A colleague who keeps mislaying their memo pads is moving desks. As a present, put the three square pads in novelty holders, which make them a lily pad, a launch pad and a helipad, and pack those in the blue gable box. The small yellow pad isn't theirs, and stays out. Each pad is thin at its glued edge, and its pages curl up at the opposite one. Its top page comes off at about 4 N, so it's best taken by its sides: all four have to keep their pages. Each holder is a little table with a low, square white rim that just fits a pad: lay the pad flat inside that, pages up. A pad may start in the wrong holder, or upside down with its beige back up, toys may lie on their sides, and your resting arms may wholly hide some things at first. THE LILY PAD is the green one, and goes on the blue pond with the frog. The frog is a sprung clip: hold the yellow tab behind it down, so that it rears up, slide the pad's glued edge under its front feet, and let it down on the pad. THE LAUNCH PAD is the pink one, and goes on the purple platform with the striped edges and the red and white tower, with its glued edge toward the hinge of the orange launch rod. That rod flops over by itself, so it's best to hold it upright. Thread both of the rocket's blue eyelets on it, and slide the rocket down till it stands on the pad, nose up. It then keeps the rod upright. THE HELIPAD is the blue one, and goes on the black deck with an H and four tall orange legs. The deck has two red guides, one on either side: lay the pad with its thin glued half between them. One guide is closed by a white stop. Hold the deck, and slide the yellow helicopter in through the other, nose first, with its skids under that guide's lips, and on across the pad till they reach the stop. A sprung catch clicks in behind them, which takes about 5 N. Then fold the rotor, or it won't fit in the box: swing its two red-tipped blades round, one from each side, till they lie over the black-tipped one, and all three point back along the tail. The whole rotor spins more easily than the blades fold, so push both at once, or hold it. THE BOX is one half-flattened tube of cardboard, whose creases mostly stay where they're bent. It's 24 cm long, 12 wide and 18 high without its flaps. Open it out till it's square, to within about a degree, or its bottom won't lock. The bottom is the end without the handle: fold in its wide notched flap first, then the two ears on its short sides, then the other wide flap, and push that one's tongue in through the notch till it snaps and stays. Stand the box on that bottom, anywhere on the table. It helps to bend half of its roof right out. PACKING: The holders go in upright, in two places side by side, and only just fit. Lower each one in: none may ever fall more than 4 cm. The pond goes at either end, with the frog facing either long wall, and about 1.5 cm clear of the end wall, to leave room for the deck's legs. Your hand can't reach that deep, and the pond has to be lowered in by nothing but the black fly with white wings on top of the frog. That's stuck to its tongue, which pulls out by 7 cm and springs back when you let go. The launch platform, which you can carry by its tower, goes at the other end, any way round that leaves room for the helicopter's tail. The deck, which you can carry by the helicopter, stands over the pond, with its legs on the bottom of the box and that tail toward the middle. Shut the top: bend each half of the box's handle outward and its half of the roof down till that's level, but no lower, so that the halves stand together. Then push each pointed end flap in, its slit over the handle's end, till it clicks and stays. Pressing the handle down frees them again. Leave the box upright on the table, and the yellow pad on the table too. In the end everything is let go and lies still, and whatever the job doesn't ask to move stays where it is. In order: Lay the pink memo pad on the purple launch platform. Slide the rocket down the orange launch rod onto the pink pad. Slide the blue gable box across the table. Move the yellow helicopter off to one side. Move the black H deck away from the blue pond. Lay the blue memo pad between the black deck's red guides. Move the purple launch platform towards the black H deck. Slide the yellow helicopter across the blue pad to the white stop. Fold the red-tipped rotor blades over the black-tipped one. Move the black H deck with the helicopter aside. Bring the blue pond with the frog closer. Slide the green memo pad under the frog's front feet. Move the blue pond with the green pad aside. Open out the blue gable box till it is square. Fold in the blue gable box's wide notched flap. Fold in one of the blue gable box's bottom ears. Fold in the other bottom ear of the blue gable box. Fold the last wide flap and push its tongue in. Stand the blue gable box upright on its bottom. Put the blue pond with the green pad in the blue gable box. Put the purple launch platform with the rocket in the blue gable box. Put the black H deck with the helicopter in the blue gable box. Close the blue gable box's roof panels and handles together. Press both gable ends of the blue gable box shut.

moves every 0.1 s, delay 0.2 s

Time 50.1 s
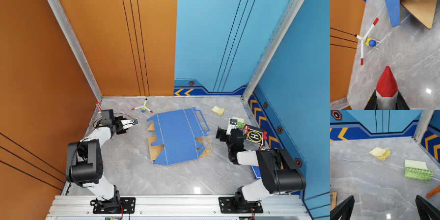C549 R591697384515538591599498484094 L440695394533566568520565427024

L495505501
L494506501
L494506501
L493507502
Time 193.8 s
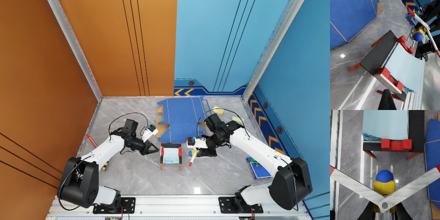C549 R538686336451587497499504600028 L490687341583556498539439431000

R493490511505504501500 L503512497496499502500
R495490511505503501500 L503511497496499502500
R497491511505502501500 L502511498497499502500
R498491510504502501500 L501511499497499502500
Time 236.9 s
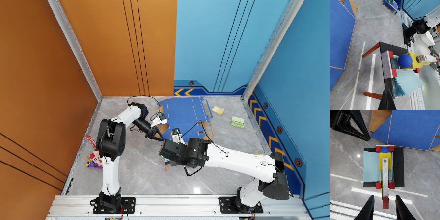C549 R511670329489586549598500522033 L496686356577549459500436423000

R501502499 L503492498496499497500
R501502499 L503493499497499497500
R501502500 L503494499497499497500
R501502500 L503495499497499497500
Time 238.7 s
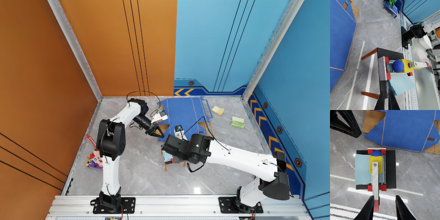C549 R516668332492587549598496522033 L497680357576551459504434425008

R537488513499494501500 L498488492500496521506
R535495512498493500500 L498486491502495521506
R532497512498492501500 L497486491503494520500
R531496514499492502500 L499484492505492519507
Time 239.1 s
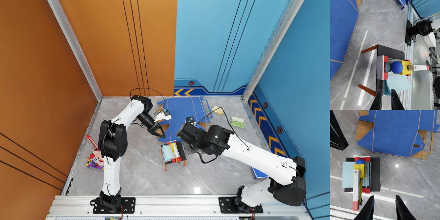C549 R528662339491586550598498522034 L498679356567561458516433428016

R529495515500491504500 L499485493506490519507
R526494514501491504500 L499486495506490518500
R525495515501491504500 L501487497508488517506
R525495516501490504500 L502489498509487516506
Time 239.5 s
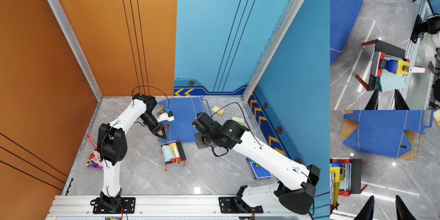C549 R542662345493588547597496523034 L498676353557573461532437429024

R524495516501491504500 L502489498509487515500
R524495516502489504500 L503489496510484516506
R523494516503488504500 L504490496510481517506
R517494513503488505500 L506491495511478518509
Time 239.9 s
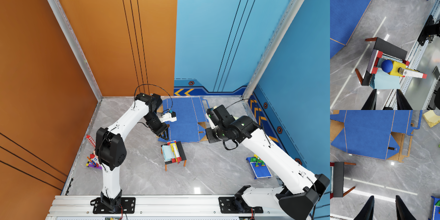C549 R554662351492589546597496524034 L500673350548582469547446430030

R509493510503488505500 L506491495512476517506
R498493505504489505500 L505492496512474516509
R493493502504491505500 L504493498513473515506
R491493501504494505500 L504492500514471514509
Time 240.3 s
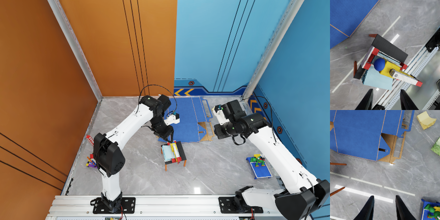C549 R563663355490589545596496528034 L504671345537591481565460436041

R492493501504496504500 L504492500514471513506
R493493501503497504500 L503492501515470512508
R493493501503497504500 L503490502516470510505
R493493501503497505500 L503487504518470508500
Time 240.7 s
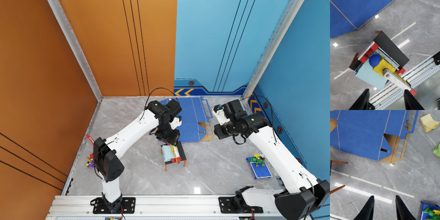C549 R563663355488589544595497532034 L507670341524597494582476448051

R493493501503497505500 L503485505520470507500
R493493501504497504500 L502484507521470505500
R493493501504497504500 L501484508521470505500
R494493501504497504500 L499487509521470504500
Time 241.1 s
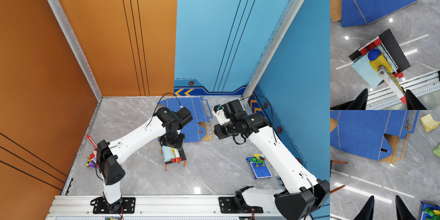C549 R563663355488589544595497532034 L510671338512599508594491466055

R494493502503497504500 L499489510522470504500
R494493501503497505500 L498495510522470503500
R493493501503497505500 L497498511523471503500
R494493501503498504500 L497501513522473501500
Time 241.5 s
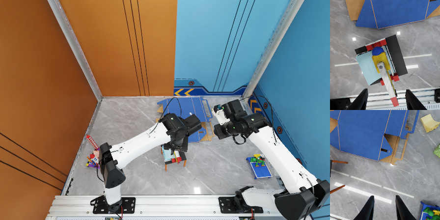C549 R563663355488589544595496532034 L511668336504597525599499488055

R494493501503498504500 L495504513521476501500
R494493501504498504500 L495506513518480500500
R494493501503498505500 L497504513516485500500
R493493501503498505500 L499500513513489499500
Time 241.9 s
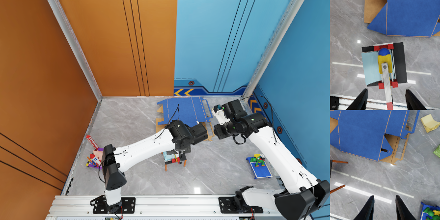C549 R563663355488589544594497533034 L511669336494593538600502510055

R493493501503498505500 L499499512511493499500
R494493501503498504500 L499499510509495500500
R494493501503498504500 L499499509508497501500
R494493501503498504500 L499498508508497501500
